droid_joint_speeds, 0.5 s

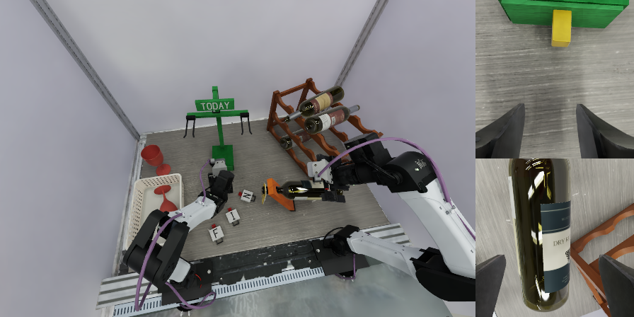R joints 20 61 80 -80 -19 -59, 186 -210 263, 32 47 -82, 95 -18 26, 87. L joints -37 93 41 8 -24 -22, 341 126 44, 78 -6 -63, -7 -100 2, 46. Camera -27 107 824, 53 -8 -84, -17 -99 -1

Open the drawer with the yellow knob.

[0.00, 0.00, 0.00, 0.00, 0.00, 0.00, 0.00, 0.00, 0.09, -0.02, 0.24, -0.02, 0.10, 0.49]
